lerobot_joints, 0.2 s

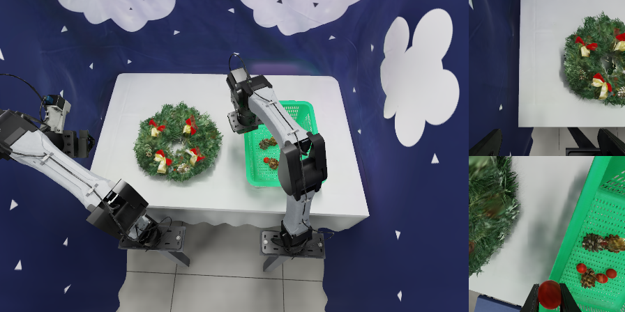R joints 28 107 98 -73 0 6, 338 -54 159, 12 7 -99, 37 -93 -2, 20. L joints 61 77 95 -92 29 57, 186 397 307, 55 -1 -83, -1 -100 1, 92. Camera -171 -43 953, 46 2 -89, 4 -100 1
{"right_j1.pos": 27.6, "right_j2.pos": 106.5, "right_j3.pos": 97.7, "right_j4.pos": -72.9, "right_j5.pos": -0.3, "right_j6.pos": 5.8, "right_grip.pos": 22, "left_j1.pos": 61.1, "left_j2.pos": 76.5, "left_j3.pos": 95.2, "left_j4.pos": -91.6, "left_j5.pos": 29.3, "left_j6.pos": 56.6, "left_grip.pos": 100}

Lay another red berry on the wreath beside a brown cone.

{"right_j1.pos": 37.9, "right_j2.pos": 109.1, "right_j3.pos": 102.1, "right_j4.pos": -67.2, "right_j5.pos": -0.3, "right_j6.pos": 16.3, "right_grip.pos": 0, "left_j1.pos": 61.1, "left_j2.pos": 76.5, "left_j3.pos": 95.2, "left_j4.pos": -91.6, "left_j5.pos": 29.3, "left_j6.pos": 56.6, "left_grip.pos": 100}
